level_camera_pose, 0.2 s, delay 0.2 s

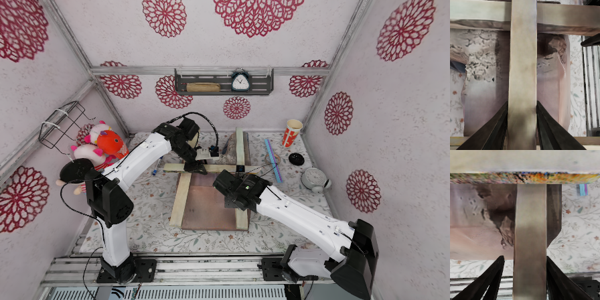R 56 623 275, 3 91 40, 100 -1 -5, 62. L -87 606 402, 48 87 -2, -3 -1 -100, 38. Camera 796, 0 77 64, 100 0 0
R514656319503591540600499495062 L478652350548587498497499400038

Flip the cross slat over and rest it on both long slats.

R516649316502592539600499496075 L478649350549587498497499400028
